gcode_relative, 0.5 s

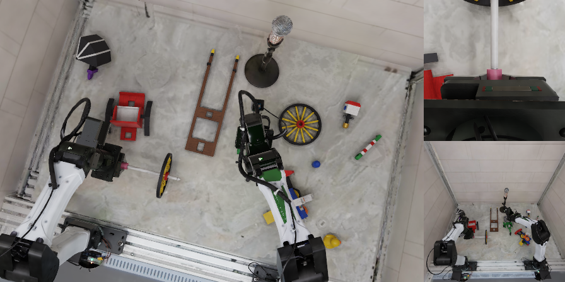R 441 -89 85, 51 11 -85, -17 99 2, 39. L 234 264 90, 2 -26 -97, -100 -1 -1, 20. Camera 236 -15 1139, 13 3 -99, 24 -97 0

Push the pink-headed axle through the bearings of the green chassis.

T1 G91 G1 X0.2 Y0.6 Z0.2 A-0.1 B0.1 C0.1 S37.9
T2 G91 G1 X0.0 Y0.0 Z0.0 A0.0 B0.0 C0.0 S6.4
